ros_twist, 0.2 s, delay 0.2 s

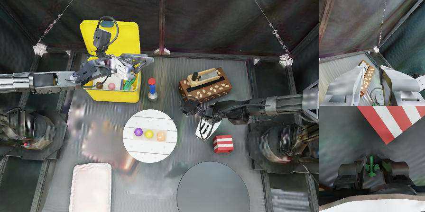R 64 -205 14, 0 1 -100, -83 56 0, 21. L 192 35 313, 55 -81 -22, -60 -56 57, 24. Camera -189 -24 871, 37 2 -93, 6 -100 0

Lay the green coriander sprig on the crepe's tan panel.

right_twist: {linear: {x: 0.000, y: 0.000, z: 0.000}, angular: {x: 0.00, y: 0.00, z: 0.00}}
right_gripper: {position: 0.022}
left_twist: {linear: {x: 0.048, y: 0.034, z: 0.015}, angular: {x: 0.08, y: 0.07, z: -0.11}}
left_gripper: {position: 0.013}
